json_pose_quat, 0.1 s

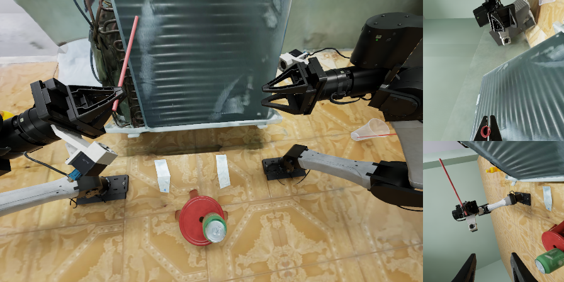R 104 -161 416, 8 95 -30, -21 -28 -94, 41. L 101 132 453, 35 -93 10, 7 -8 -99, 4. Camera -82 7 696, 32 -11 -94, -12 -99 7
{"right": {"position": [0.104, -0.161, 0.416], "rotation": [0.590, -0.800, 0.107, 0.032], "gripper": 0.041}, "left": {"position": [0.101, 0.132, 0.453], "rotation": [0.146, -0.109, 0.662, -0.727], "gripper": 0.004}}

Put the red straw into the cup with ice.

{"right": {"position": [0.105, -0.160, 0.415], "rotation": [0.587, -0.801, 0.109, 0.034], "gripper": 0.042}, "left": {"position": [0.129, 0.165, 0.466], "rotation": [0.183, -0.172, 0.610, -0.752], "gripper": 0.000}}
